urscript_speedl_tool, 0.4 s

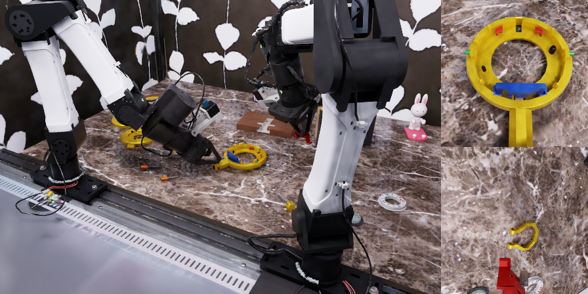R 176 377 768, 31 92 24, 69 -40 60, 13. L -28 482 839, 67 63 39, 52 -3 -85, 42. Camera 527, -1 48 88, 100 1 0

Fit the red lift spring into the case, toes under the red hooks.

speedl(in_tool([0.003, 0.001, -0.002, 0.00, 0.01, 0.00]), a=5) # right
rq_move(255) # right
speedl(in_tool([-0.028, 0.002, 0.001, 0.02, 0.04, 0.09]), a=5) # left
rq_move(141) # left
